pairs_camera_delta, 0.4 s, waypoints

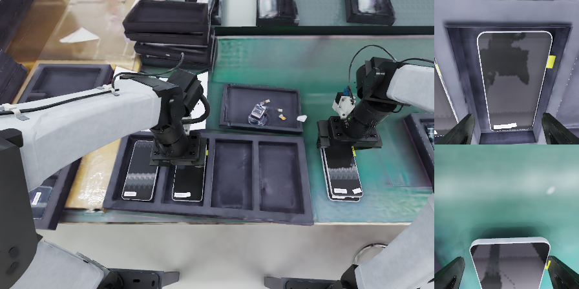R 319 3 612, 2 46 89, 100 4 -5, 92. L -80 45 562, 8 49 87, 100 0 -9, 74. Camera 572, -2 -47 -88

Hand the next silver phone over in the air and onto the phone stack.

R: position x=+2 y=+1 z=+0 rotation rx=+0.1 ry=-0.2 rz=+0.6 grip=+1 | L: position x=+10 y=-24 z=+32 rotation rx=+0.1 ry=+0.5 rz=+1.0 grip=-1
